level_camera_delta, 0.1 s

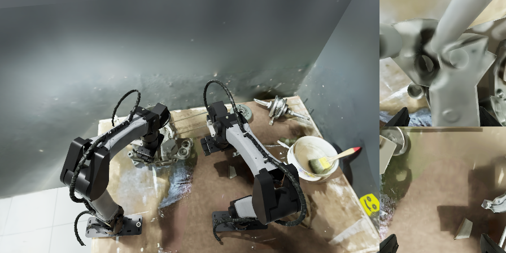R 111 802 430, -6 98 19, 96 0 30, 86. L -145 832 424, -6 100 2, 31 0 95, 72. Camera 922, 1 83 55, 100 -1 0

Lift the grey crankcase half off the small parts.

R500500500500500500499 L502503510505500499499
